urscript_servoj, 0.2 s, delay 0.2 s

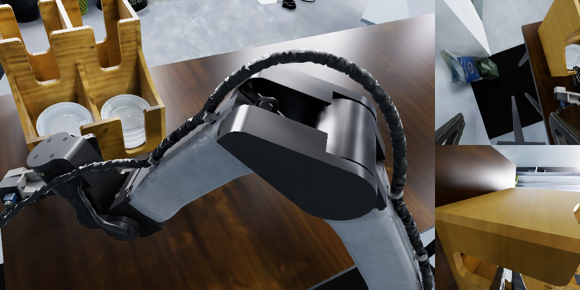R joints 62 127 70 30 42 -72, 354 113 69, 90 27 -34, 32 12 94, 10. L joints 14 77 99 -83 5 12, 278 361 313, 49 3 -87, 1 -100 -3, 93. Camera -83 7 554, 63 -21 -75, -21 -97 10
servoj([1.0816, 2.2228, 1.2268, 0.5171, 0.7334, -1.2630]) # right
rq_move(227) # right
servoj([0.2404, 1.3457, 1.7197, -1.4450, 0.0882, 0.2134]) # left
rq_move(0) # left

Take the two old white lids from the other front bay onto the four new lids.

servoj([1.1078, 2.0047, 1.3047, 0.2584, 0.7757, -1.2476]) # right
rq_move(238) # right
